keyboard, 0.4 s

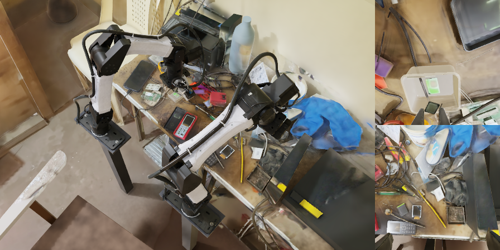R 242 903 536, 31 88 36, 74 1 -67, 92. L -39 1159 832, 0 100 0, -80 0 -60, 12. Camera 1211, 1 87 50, 100 -1 0

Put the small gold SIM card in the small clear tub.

L> d2 f19 s1 x5
